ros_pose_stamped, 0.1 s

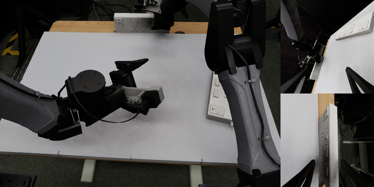R 599 -81 68, 44 48 -76, 87 -2 50, 66. L 269 -74 124, 68 -71 -16, -47 -26 -84, 92. Camera -76 -89 552, 57 6 -82, 6 -100 -4
right_pose: {position: {x: 0.5988, y: -0.0812, z: 0.0681}, orientation: {x: 0.622, y: 0.701, z: 0.349, w: 0.006}}
right_gripper: {position: 0.0663}
left_pose: {position: {x: 0.2694, y: -0.0744, z: 0.1236}, orientation: {x: -0.465, y: 0.604, z: -0.644, w: 0.068}}
left_gripper: {position: 0.0920}

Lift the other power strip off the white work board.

right_pose: {position: {x: 0.5854, y: -0.0979, z: 0.1026}, orientation: {x: 0.615, y: 0.706, z: 0.351, w: 0.019}}
right_gripper: {position: 0.0718}
